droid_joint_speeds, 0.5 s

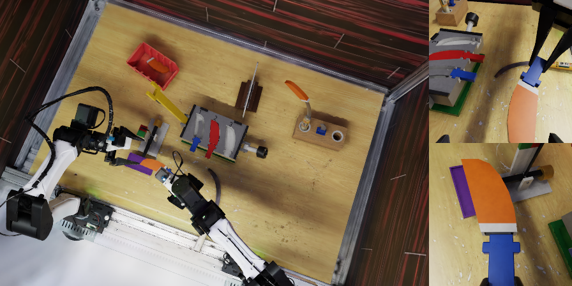R joints 61 79 49 -15 1 -12, 187 28 148, 36 61 -70, 92 -36 16, 18. L joints 3 72 44 -48 67 75, 226 165 184, 15 -91 -38, -99 -16 1, 71. Camera 69 -144 1469, 20 7 -98, 33 -94 0

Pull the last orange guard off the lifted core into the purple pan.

[0.00, 0.00, 0.00, 0.00, -0.01, 0.00, 1.00, 0.01, 0.02, 0.01, -0.02, 0.00, 0.36, 0.23]
